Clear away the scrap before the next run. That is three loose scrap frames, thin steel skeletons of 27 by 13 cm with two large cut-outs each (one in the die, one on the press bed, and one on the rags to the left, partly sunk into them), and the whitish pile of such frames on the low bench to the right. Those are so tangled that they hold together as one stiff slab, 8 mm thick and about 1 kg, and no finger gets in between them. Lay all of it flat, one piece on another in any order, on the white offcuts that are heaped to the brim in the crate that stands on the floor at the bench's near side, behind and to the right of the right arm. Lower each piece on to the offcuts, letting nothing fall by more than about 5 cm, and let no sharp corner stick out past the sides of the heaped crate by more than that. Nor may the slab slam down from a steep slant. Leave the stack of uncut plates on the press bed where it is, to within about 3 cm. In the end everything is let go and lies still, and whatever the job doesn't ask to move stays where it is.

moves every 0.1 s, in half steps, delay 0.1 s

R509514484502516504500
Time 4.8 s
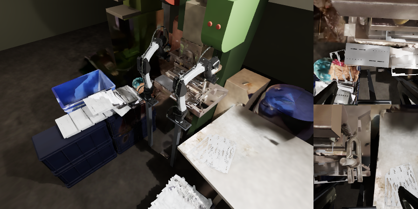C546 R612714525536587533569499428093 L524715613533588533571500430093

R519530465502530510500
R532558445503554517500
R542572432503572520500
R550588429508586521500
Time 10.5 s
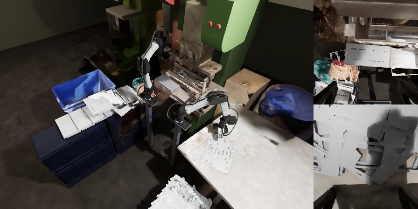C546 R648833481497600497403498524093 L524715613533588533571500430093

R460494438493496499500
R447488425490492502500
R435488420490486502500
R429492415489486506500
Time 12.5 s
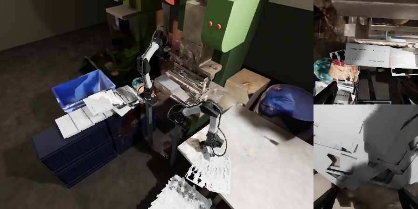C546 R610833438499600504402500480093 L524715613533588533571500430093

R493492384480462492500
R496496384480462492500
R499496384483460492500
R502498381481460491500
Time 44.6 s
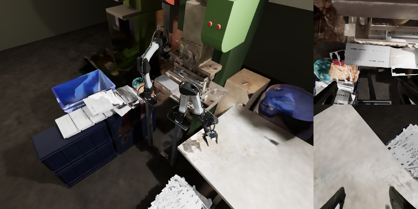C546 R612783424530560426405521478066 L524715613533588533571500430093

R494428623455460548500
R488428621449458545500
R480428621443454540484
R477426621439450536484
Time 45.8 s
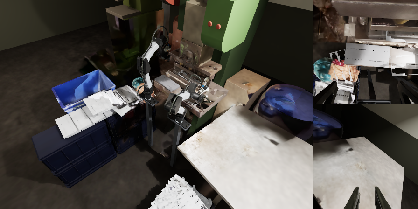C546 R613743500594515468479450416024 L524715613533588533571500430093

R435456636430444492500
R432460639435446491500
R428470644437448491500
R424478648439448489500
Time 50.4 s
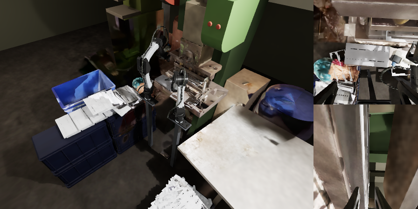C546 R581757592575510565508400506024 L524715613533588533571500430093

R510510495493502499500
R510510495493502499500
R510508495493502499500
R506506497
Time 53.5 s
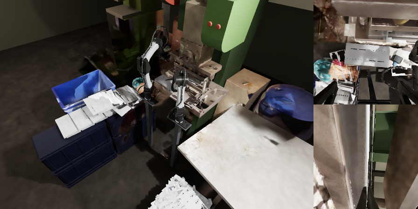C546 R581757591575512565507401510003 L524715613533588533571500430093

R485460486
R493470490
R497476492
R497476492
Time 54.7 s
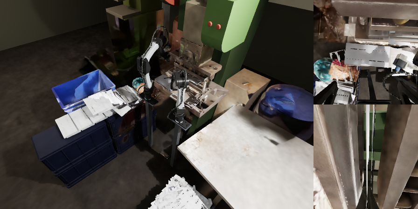C546 R579751589576511564507401509003 L524715613533588533571500430093

hold
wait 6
R481498488
R461498474499498501498
R436494448499496504498
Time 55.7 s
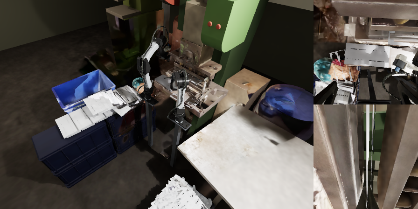C546 R577751589575511565507401509003 L524715613533588533571500430093

R425492425495494506498
R426490403490492510498
R430494393486492512498
R444508390482490513498
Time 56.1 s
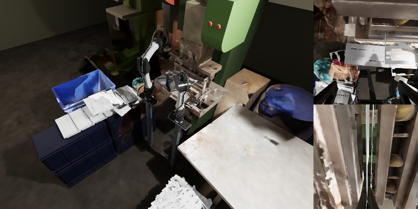C546 R562745580568513572511401507003 L524715613533588533571500430093

R455524390476488513498
R471544396468488519498
R477552402465488525498
R487558408459492538498
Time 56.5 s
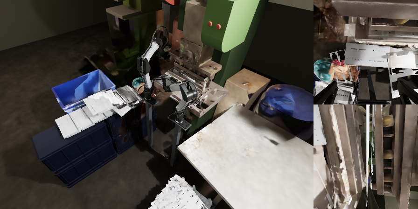C546 R551742565558522578523403511003 L524715613533588533571500430093

R487556414455494551498
R507556405444506565498
R521560390434514573498
R548562367425526575498
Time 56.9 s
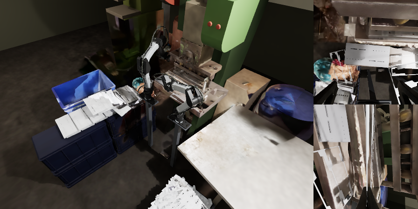C546 R548744555544548576547416526003 L524715613533588533571500430093

R569562348416536572498
R577558331414538565498
R571552322416536561498
R558546321422532553498
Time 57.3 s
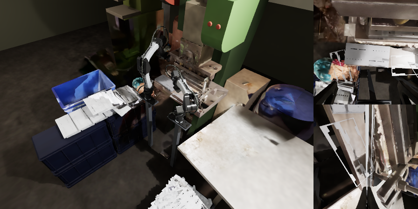C546 R563748538536581547580447530003 L524715613533588533571500430093

R547536327429526549498
R532530338439518544498
R525524345448516541498
R515522352457514537498
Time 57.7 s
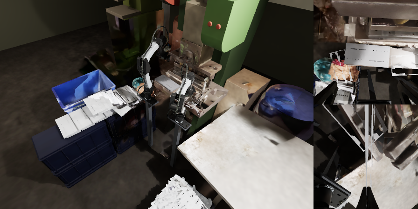C546 R578752514527595513595471514003 L524715613533588533571500430093

R510520358463514534498
R503520360470514529498
R498522361473516526498
R497526357475520521498
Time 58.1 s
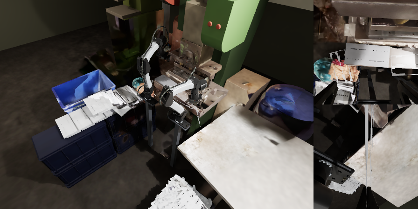C546 R585753491519598493598481494003 L524715613533588533571500430093

R490534356475522518498
R483544352476524516498
R480548349478526512498
R472552345480528506498
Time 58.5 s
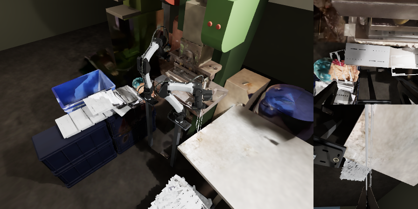C546 R586756466513596477593480470003 L524715613533588533571500430093

R470556342480530501498
R465560341480530498498
R465562341479530494498
R461564340478528488498
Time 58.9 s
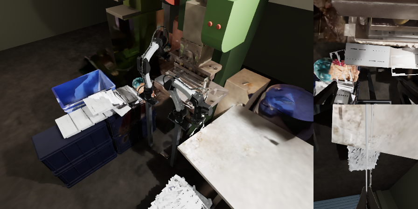C546 R580765440504593465581476447003 L524715613533588533571500430093

R458568340477530484498
R457572344475528480498
R458576346474526475498
R458582349472524474498
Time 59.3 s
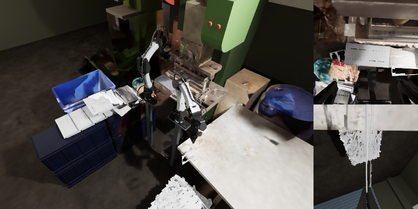C546 R570776415500589454564465432003 L524715613533588533571500430093

R460586350471524473498
R464594357469520471498
R465600362469520471498
R470606368467518471498
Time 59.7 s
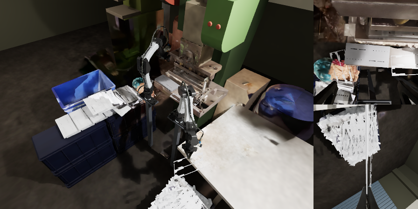C546 R562793394500585447548453426003 L524715613533588533571500430093

R475606366464518471498
R482614376461516472498
R484622389464516471498
R487630403464514471498
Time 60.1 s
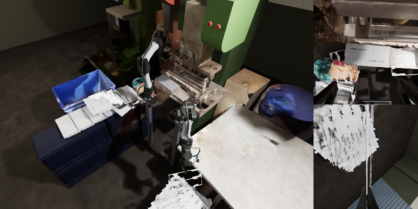C546 R556816376502578437534441427003 L524715613533588533571500430093

R490634414465512473498
R492638424464510474498
R494642434465508476498
R495648446467508477498
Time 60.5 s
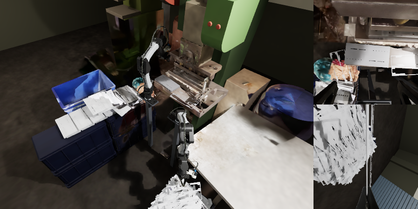C546 R555841362504567426521427435003 L524715613533588533571500430093

R497652456467508477498
R496646477471506478498
R497638497475506480498
R496610513483502484498
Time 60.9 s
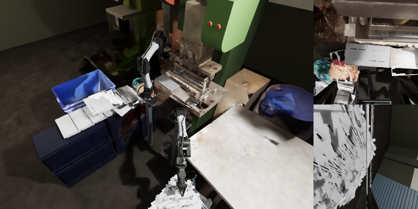C546 R555866353505553415511415448003 L524715613533588533571500430093

R496590519488502486498
R496562521495500490498
R496546519498498493498
R496532521
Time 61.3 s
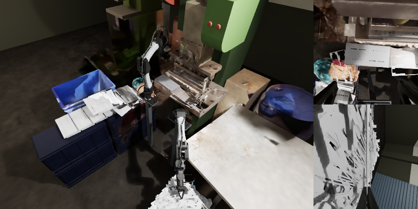C546 R555879353506546411506411455003 L524715613533588533571500430093

R495526523
R495528528506498497498
R497528530506498497498
R497528530506498497498
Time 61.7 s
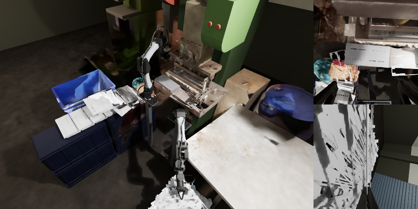C546 R555879352506544410506410456003 L524715613533588533571500430093

R497528530507498496498
R497526527506498497498
R498516517
R500506508
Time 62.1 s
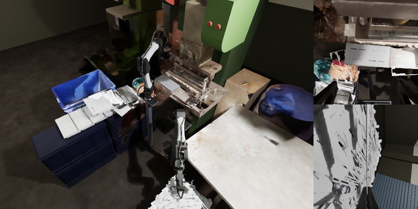C546 R554882355507546411505411454003 L524715613533588533571500430093

hold
R501496499
hold
hold
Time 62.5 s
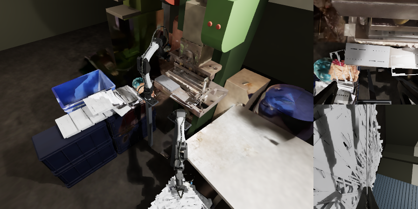C546 R554883355508546412505411454003 L524715613533588533571500430093

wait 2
R500498497
R498496496
R500496497
R500502494508500500514
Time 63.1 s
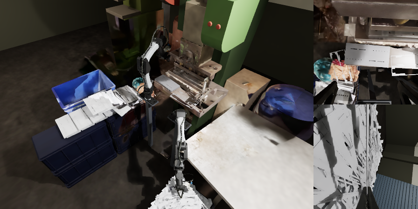C546 R554883356508546412505411454003 L524715613533588533571500430093

R500508492518500501508
R500514486531500499522
R499512475542500499514
R499506469547500500513
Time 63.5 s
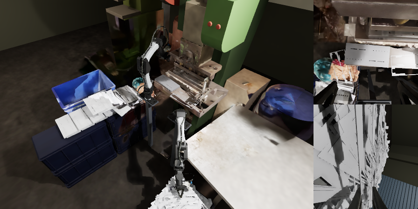C546 R554886358508554417504416446021 L524715613533588533571500430093

R499506475551500498500
R500510492554500498500
R500518506557500498500
R501516523550500500500
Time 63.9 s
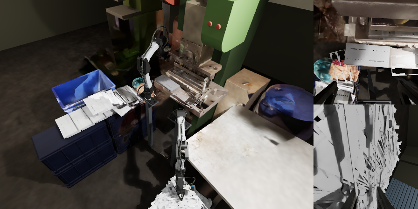C546 R554886354508570429504429430030 L524715613533588533571500430093

R501510531542500499500
R501502537530500500500
R503498535520500499500
R502494530513500501500
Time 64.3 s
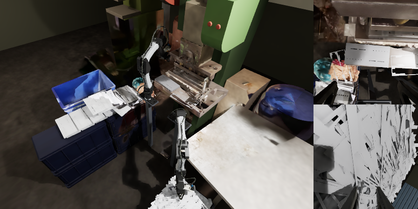C546 R554888358509581442504441419030 L524715613533588533571500430093

R501492520508500500500
R500484503
R501478493
R500474489
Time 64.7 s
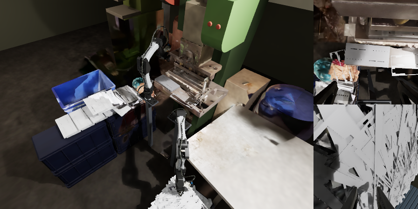C546 R554891365509584446504446416030 L524715613533588533571500430093

R501474493
R500476494
R501478490
R500480486
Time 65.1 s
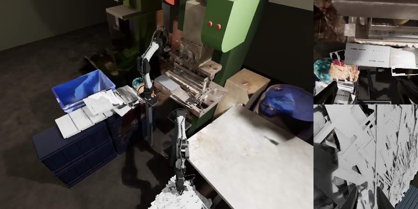C546 R554890366509584446504446416030 L524715613533588533571500430093

R501480482
R501480482
R499482483
R499482483
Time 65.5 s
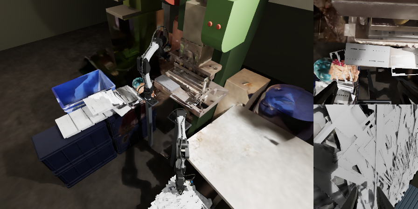C546 R554889366509583445504445417030 L524715613533588533571500430093

R501484487
R500492494
R500502506
R502510513
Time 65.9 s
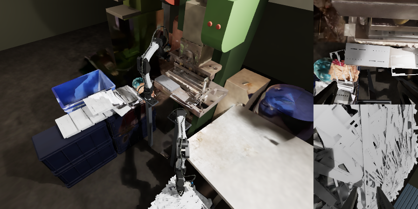C546 R554886362509582444504443418030 L524715613533588533571500430093

R502510513
R500508508
R500506506
R500506506
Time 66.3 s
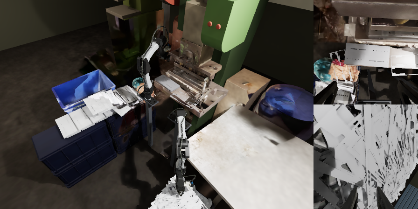C546 R554886363509583445504445417030 L524715613533588533571500430093

R500504506
R502504504
R500504503
R500504503
R500504503
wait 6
R500494494497500500500
R500486486
R499466480
R501444476496498502500
R499410477499494501500
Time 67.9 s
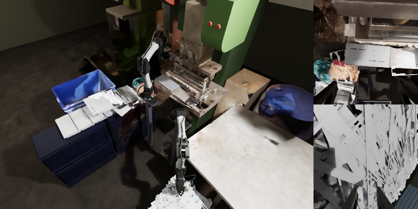C546 R554886364509584446504446416030 L524715613533588533571500430093

R499374469500490503500
R499342477506482503500
R503328497511476502500
R508330535520470502500
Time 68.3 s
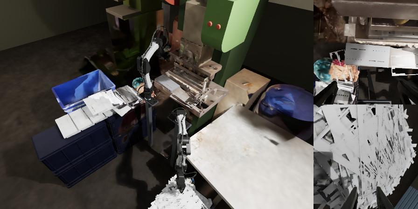C546 R555871365510586450507449414030 L524715613533588533571500430093

R515342569527464503500
R527356597533460506500
R535366612533458509500
R546374623533456512500
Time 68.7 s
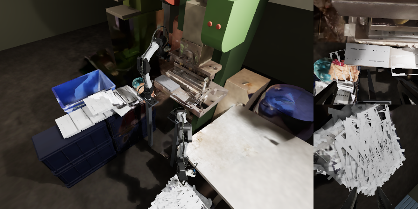C546 R556845374514591461520459411030 L524715613533588533571500430093

R556380630532456513500
R565386638530454515500
R561392645529454519500
R556400651528454523500
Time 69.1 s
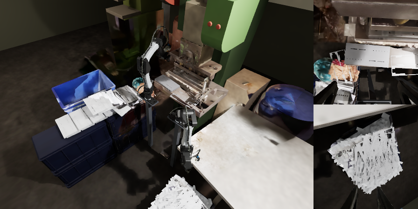C546 R565825391516595474540470413030 L524715613533588533571500430093

R552404653526454525500
R547408657525452523500
R542410663523452525500
R535414667523450525500
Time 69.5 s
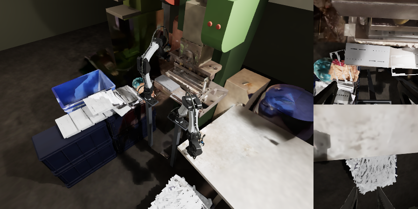C546 R577809411513598485562480424030 L524715613533588533571500430093

R529416670525450526500
R521420673525448526500
R514422678522448526500
R502424682522448526490
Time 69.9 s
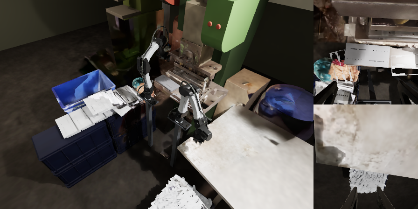C546 R588795433510599492583488445030 L524715613533588533571500430093

R493424683522450526490
R480426679519450526494
R472426676516450526500
R463424668512450522500
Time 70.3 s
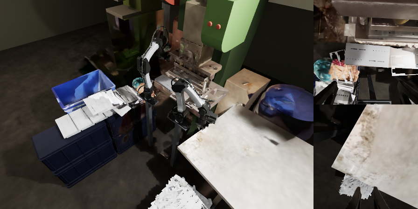C546 R594783460505600500597495476020 L524715613533588533571500430093

R457424660510452518500
R441432653510454518500
R431440649509456517500
R420454641508458515500
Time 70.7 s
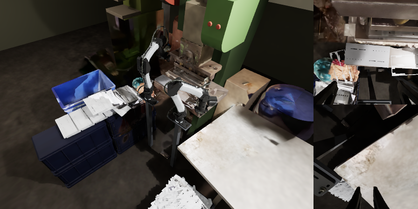C546 R593773487501600504599498511020 L524715613533588533571500430093

R414462633507460512500
R411474625507462510500
R412482623507464507500
R415498626506464505500
